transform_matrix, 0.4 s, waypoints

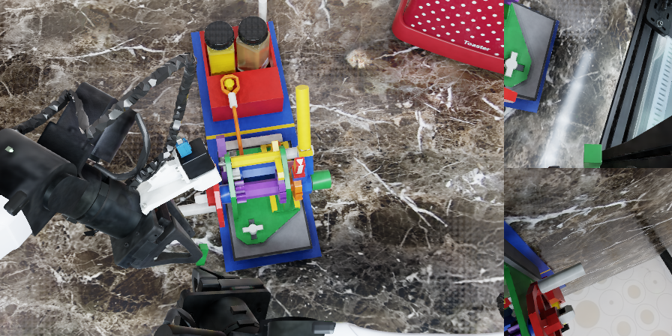R 129 66 144, 63 38 -67, -10 90 42, 4. L 164 80 183, -19 -66 -73, -82 -31 49, 35. Camera 1 -2 853, 36 1 -93, 0 -100 -1
right matrix: -0.766 -0.104 0.634 0.129 0.194 0.903 0.383 0.066 -0.613 0.416 -0.672 0.144; gripper: 0.004
left matrix: 0.543 -0.819 -0.186 0.164 -0.687 -0.306 -0.659 0.080 0.482 0.486 -0.729 0.183; gripper: 0.035

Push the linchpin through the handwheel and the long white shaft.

right matrix: -0.766 -0.104 0.634 0.129 0.195 0.903 0.383 0.066 -0.613 0.417 -0.671 0.144; gripper: 0.000
left matrix: 0.535 -0.827 -0.171 0.161 -0.677 -0.299 -0.673 0.067 0.505 0.476 -0.720 0.171; gripper: 0.034
